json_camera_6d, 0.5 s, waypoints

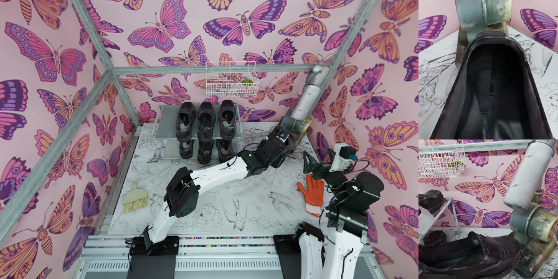R 393 48 626, -11 -74 67, 99 -7 8, 92. L 289 45 768, 57 -22 80, 74 55 -38, 69. Camera 868, -1 -64 -77
{"right": {"position": [0.393, 0.048, 0.626], "rotation": [0.017, -0.671, -0.741, 0.994, -0.067, 0.084], "gripper": 0.092}, "left": {"position": [0.289, 0.045, 0.768], "rotation": [0.356, -0.806, -0.473, 0.744, 0.550, -0.379], "gripper": 0.069}}

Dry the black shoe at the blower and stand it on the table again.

{"right": {"position": [0.393, 0.048, 0.627], "rotation": [0.017, -0.671, -0.741, 0.994, -0.068, 0.084], "gripper": 0.092}, "left": {"position": [0.289, 0.047, 0.763], "rotation": [0.238, -0.790, -0.564, 0.761, 0.513, -0.396], "gripper": 0.028}}
